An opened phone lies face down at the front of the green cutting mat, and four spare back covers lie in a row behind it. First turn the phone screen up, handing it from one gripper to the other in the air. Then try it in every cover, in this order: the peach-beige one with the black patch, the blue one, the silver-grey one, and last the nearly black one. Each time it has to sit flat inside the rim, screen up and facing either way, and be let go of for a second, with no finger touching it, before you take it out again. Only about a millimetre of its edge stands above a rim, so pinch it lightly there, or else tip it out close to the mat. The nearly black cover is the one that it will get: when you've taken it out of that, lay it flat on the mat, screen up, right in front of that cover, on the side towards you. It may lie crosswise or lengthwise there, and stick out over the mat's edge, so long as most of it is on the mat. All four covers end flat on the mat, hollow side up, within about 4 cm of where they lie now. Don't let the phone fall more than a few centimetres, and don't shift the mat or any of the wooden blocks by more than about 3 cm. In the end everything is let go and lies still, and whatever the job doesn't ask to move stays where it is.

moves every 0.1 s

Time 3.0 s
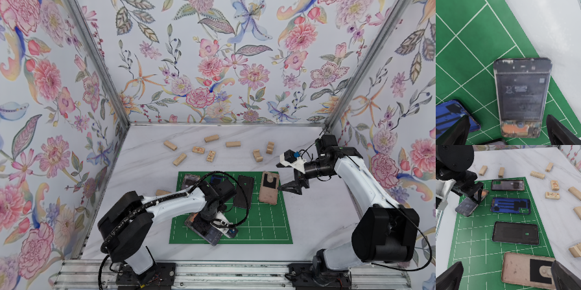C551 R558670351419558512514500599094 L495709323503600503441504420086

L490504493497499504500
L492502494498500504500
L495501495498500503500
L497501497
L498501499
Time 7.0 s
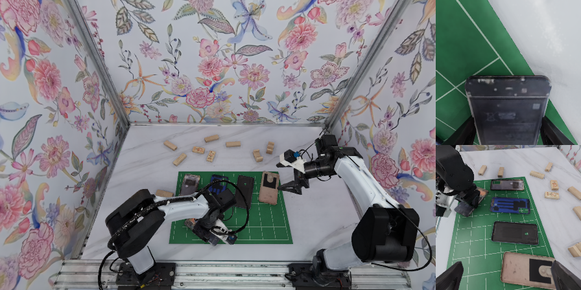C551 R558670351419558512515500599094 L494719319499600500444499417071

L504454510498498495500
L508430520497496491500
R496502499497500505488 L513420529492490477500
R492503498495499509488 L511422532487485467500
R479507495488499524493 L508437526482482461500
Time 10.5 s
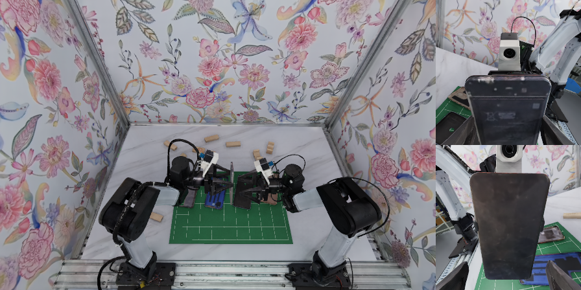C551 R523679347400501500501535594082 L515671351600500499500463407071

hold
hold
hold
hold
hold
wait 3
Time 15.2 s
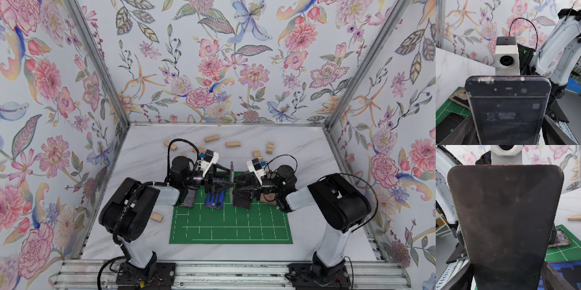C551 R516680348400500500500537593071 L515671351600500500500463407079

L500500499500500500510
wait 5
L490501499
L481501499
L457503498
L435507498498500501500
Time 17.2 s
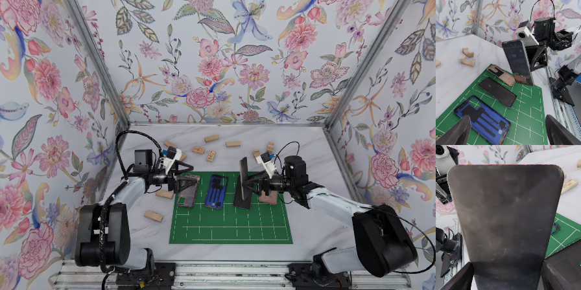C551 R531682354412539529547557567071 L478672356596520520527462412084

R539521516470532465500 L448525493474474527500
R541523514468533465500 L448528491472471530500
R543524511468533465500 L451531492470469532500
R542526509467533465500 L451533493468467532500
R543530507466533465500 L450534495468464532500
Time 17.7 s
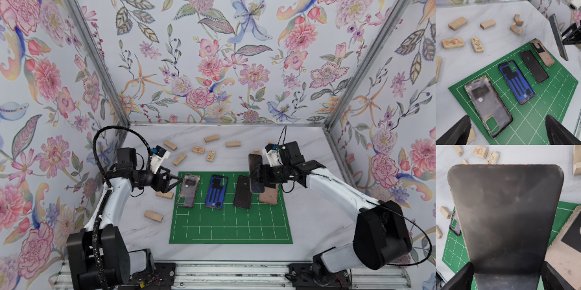C551 R544688363450580535587546520071 L460677357568559543570464438084

R544530505467533465500 L449535495468462532500
R547538504469532466500 L450537495469461533500
R549545503471531467500 L451537494470461534500
R539543497479521476500 L455538494474464530500
R530535493488513485500 L458541493476467527500
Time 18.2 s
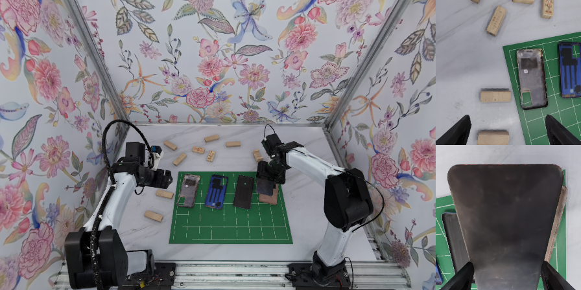C551 R556705367490599512597513478071 L445686358521589542597486481084

R520523490492506491500 L468538491482475520500
R514521492493504493500 L477531492487483514500
R510520493493502494500 L484521492491489508500
R509519492493501495500 L490518492493493505500
R508511493495501496500 L494517491493495503500
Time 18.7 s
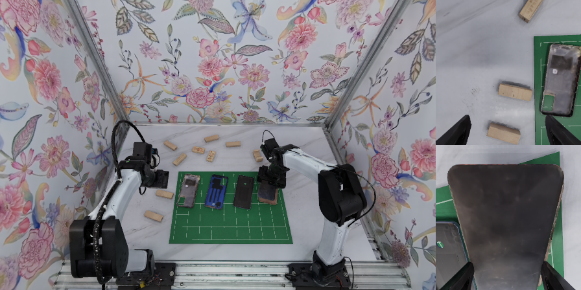C551 R559712365495600506596507474071 L440691359502593537600499497084

R508506494496501496500 L496517490492496502500
R508505494497501496500 L497516490492497501500
R507505494496500496500 L498516490492498501500
R507504494497500496500 L498514490493498501500
R507504494496500496500 L499510491495499500500
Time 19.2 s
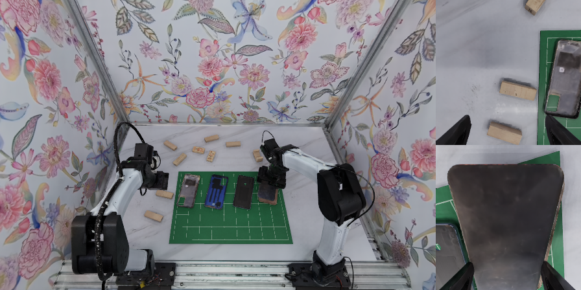C551 R559713365496600506596506473071 L439695358500594533600500500084

R507503494497500497500 L499505494497499500500
R505502495497500498500 L500502497
R504500496
R503500497
hold
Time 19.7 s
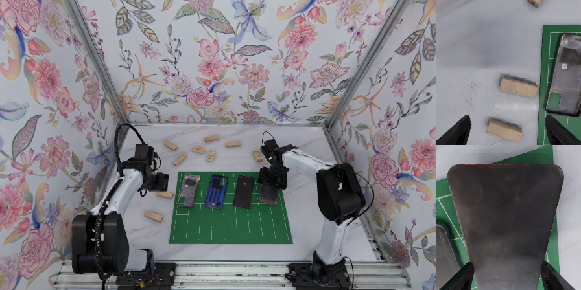C551 R560713364498600504596503473071 L439696356500595531600500500084

hold
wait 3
R500502501
R500505500499500499500
R501508500
R501510499498500499500
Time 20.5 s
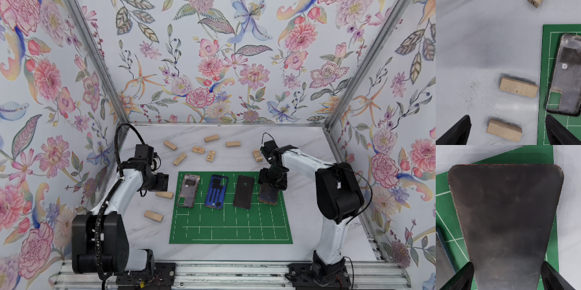C551 R561715364499600502596501473071 L439696356500595531600500500084

R501508500
R501505501
R500503501
R499502501
R499502501
R499502501
R499502501
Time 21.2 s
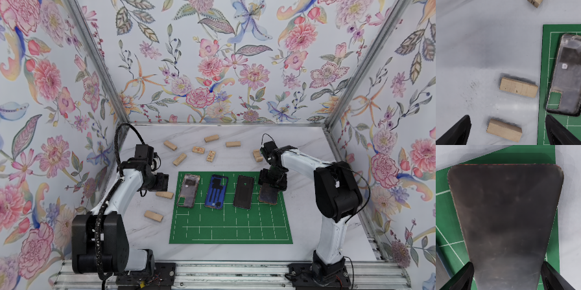C551 R561716364499600501596501472071 L439696356500595531600500500084

hold
hold
hold
hold
hold
hold
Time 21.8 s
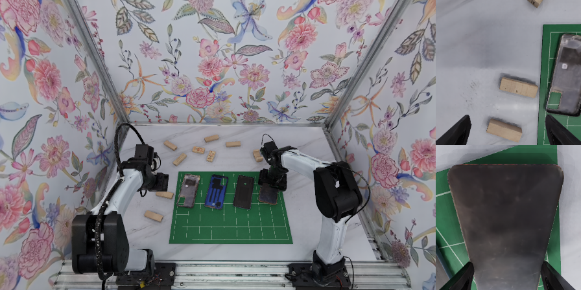C551 R561717364499600501596501472071 L439696356500595531600500500084

R500500499499500499514
hold
R500500499499500499496
R500500499499500500494
hold
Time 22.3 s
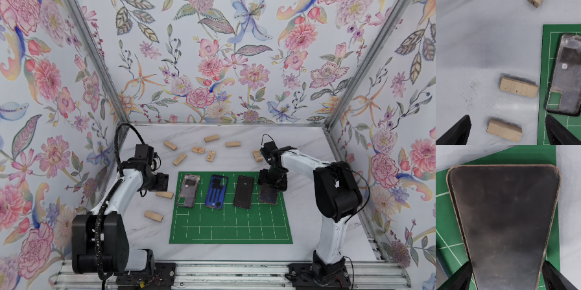C551 R561717364500600501596501472076 L439696356500595531600500500084

hold
hold
hold
hold
R499497502
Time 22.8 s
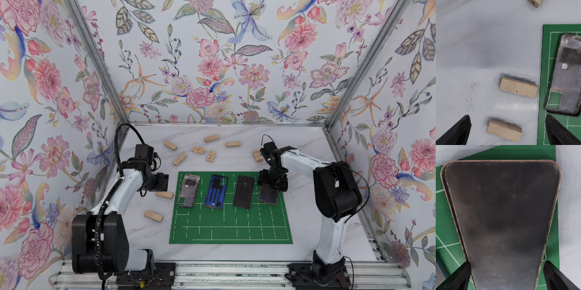C551 R562717363500600500596500472077 L439696356500595531600500500084

R498495503501499500500
R498496503
R498497502
R500499501
hold
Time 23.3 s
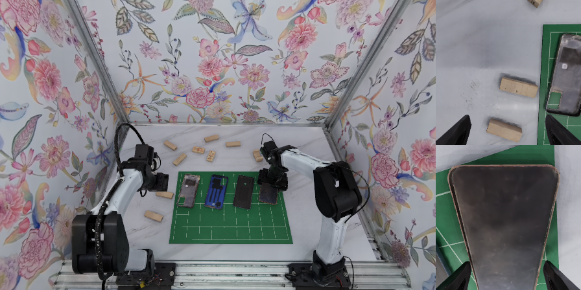C551 R561716364500600501596500473077 L439696356500595531600500500084

hold
R499499501
hold
hold
hold
hold
hold
R498500500501501500500
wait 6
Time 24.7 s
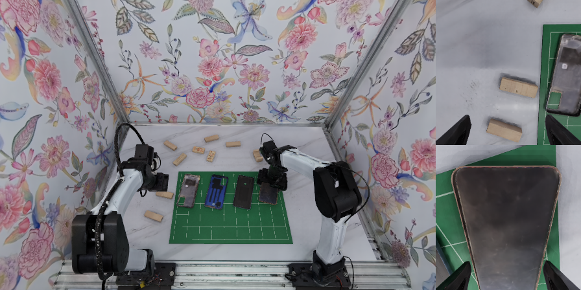C551 R561716364500600501596500472077 L439696356500595531600500500084

hold
hold
hold
hold
hold
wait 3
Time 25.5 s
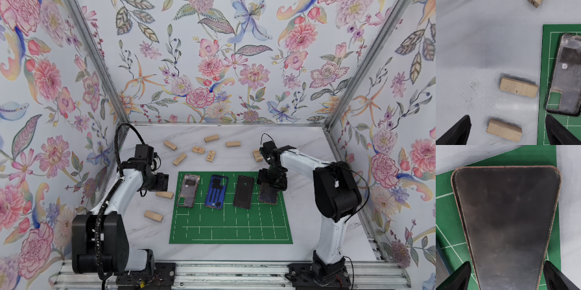C551 R561716364500600501596500472077 L439696356500595531600500500084

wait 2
R500502499499501500500
R501504499
R501507498497501500500
R501508498497501499500
R501508498497501499500
R501508499
R501507499
R501507499
R501507499
R501507499
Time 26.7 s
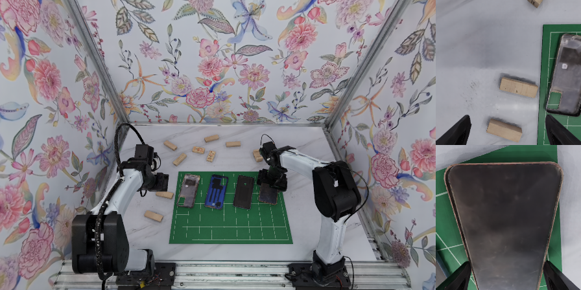C551 R561717364500600500596500471077 L439696356500595531600500500084

R501505499
R501505499
R501505499
R500505499
R501505499
R501505499499500500495
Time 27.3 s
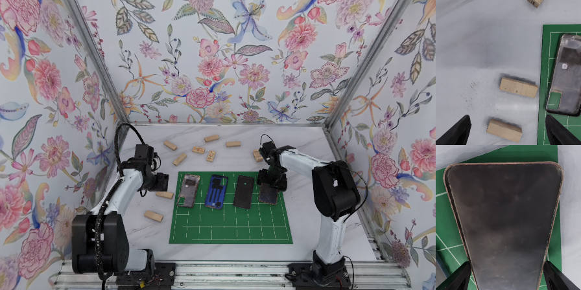C551 R561717364501600500596499471077 L439696356500595531600500500084

R500505499499500500495
R501505499499500500494
R502504499499500499494
R502504499499500499494
R503504498499500499494
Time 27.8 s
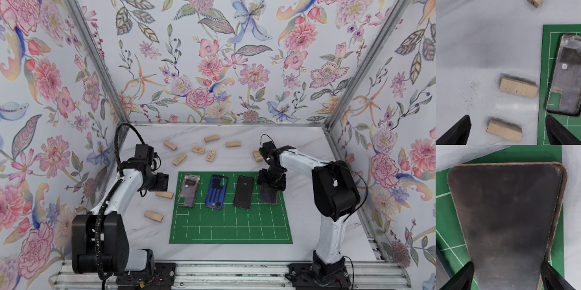C551 R560717364500600500596500471071 L439696356500595531600500500084

R503504498499500499495
R503504498499500499507
R503504498
R503504498
R503504498
R503504498
R503504498
R503504498
R503504498
R503504498
R501492502503500500500
R500479505507500502500
R499470507509500503500
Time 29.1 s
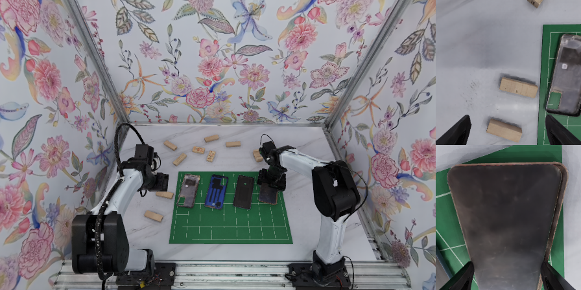C551 R560717364500600500596500471071 L439696356500595531600500500084

R499462508512500504500
R498457509513500505500
R498457508513500505500
R494467507510500504500
R491476506507500503500
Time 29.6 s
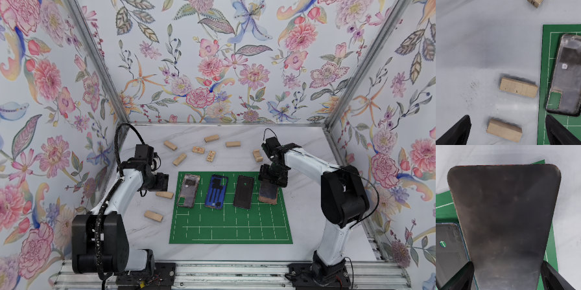C551 R560709366497600509596506471071 L439696356500595531600500500084

R478480507505499502500
R465479510505499503500
R445479512504498504500
R434481511503498504500
R428483504502499504500
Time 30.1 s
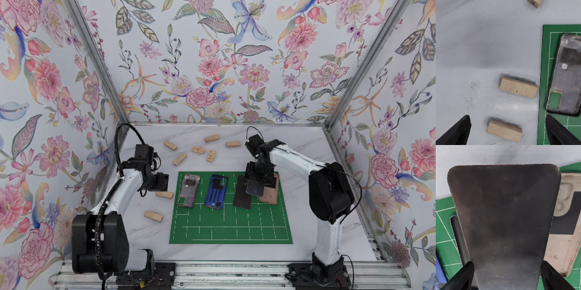C551 R542707368495599509597507476071 L439696356500595531600500500084

R427483497501499504500
R429484489500500504500
R430484485500501504500
R436485481500501504500
R442485479500501504500
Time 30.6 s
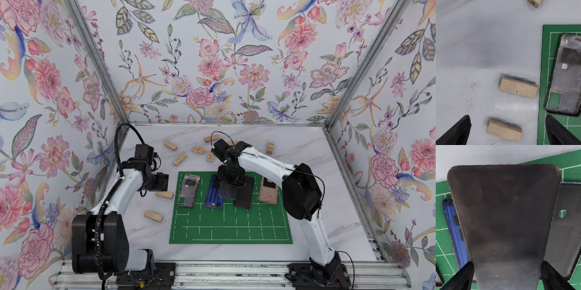C551 R513707363494600508598508480071 L439696356500595531600500500084

R460498482498502502500
R474510486496502499500
R490514492495503498500
R496512496496502498500
R498499499
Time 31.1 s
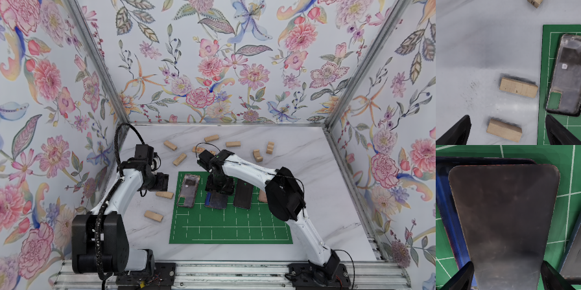C551 R506716358500600502598501479071 L439696356500595531600500500084

R496488502501501503500
R496489502501501503500
R496489502501501503500
R497489502501501503500
R497489503501501503500
R497489502501501503500
R496489502501500503500
R496490501
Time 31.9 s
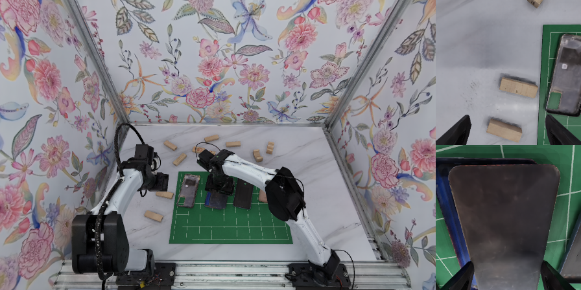C551 R505715358499600502598502478071 L439696356500595531600500500084

R497490501
R498492501
R499493501
R499493501
R499494501
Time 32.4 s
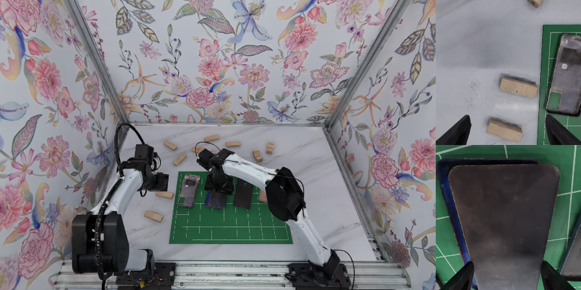C551 R505715358498600502598502478071 L439696356500595531600500500084

R499494501
R499495501
R500497501
hold
hold
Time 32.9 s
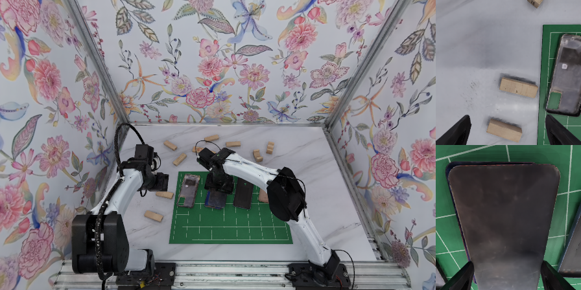C551 R504713358497600503598504478071 L439696356500595531600500500084

hold
R498502501
R495502501500501500500
R492503502
R491507502500502499500
R493513502499502497500
R496519499498502496500
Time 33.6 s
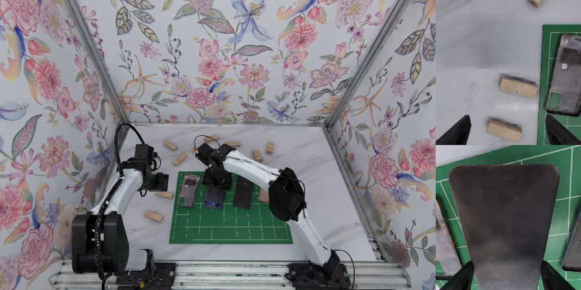C551 R502708361493600506597508478071 L439696356500595531600500500084

R500524496497502495500
R502525494496501494500
R502524495497501494500
R502524495497501495500
R501523496497501495500
